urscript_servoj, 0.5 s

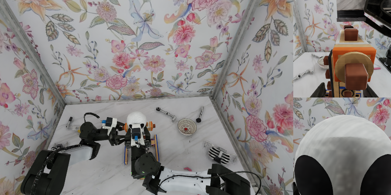R joints 65 95 55 63 64 -21, 308 0 320, 99 0 17, -1 -100 1, 55. L joints -15 106 50 68 75 -12, 339 47 223, 0 -100 5, -100 0 0, 54. Camera -60 -28 866, 70 -3 -72, -6 -100 -2
servoj([1.1356, 1.6506, 0.9523, 1.0937, 1.1094, -0.3597]) # right
rq_move(105) # right
servoj([-0.2572, 1.8523, 0.8733, 1.1836, 1.3106, -0.2020]) # left
rq_move(107) # left

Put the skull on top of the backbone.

servoj([1.1366, 1.6385, 0.9472, 1.0987, 1.1120, -0.3523]) # right
rq_move(218) # right
rq_move(109) # left
